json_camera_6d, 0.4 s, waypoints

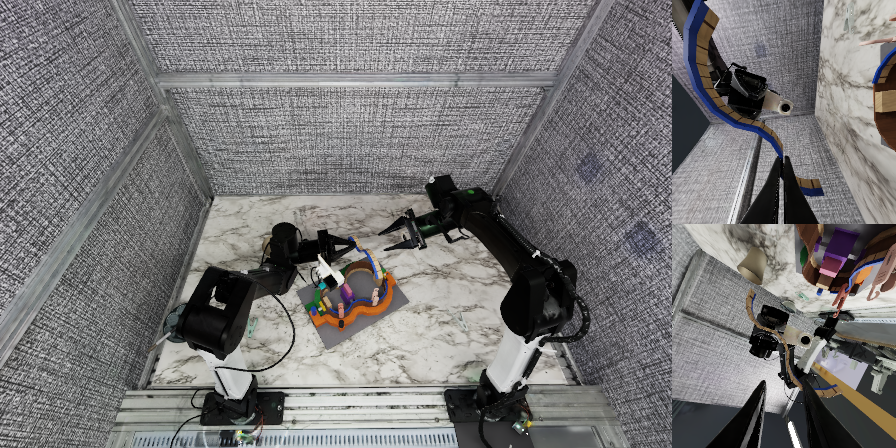R 127 42 763, -92 35 19, 31 93 -21, 35. L 41 57 812, 98 -14 12, -3 54 84, 3. Camera 880, 0 -64 -77
{"right": {"position": [0.127, 0.042, 0.763], "rotation": [0.247, 0.133, 0.960, 0.312, 0.927, -0.209], "gripper": 0.035}, "left": {"position": [0.041, 0.057, 0.812], "rotation": [0.182, 0.828, -0.530, -0.026, 0.543, 0.839], "gripper": 0.003}}

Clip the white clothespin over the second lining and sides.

{"right": {"position": [0.192, 0.099, 0.812], "rotation": [0.348, -0.232, 0.908, 0.596, 0.803, -0.023], "gripper": 0.050}, "left": {"position": [0.046, 0.058, 0.843], "rotation": [0.357, 0.507, -0.785, -0.115, 0.858, 0.501], "gripper": 0.000}}
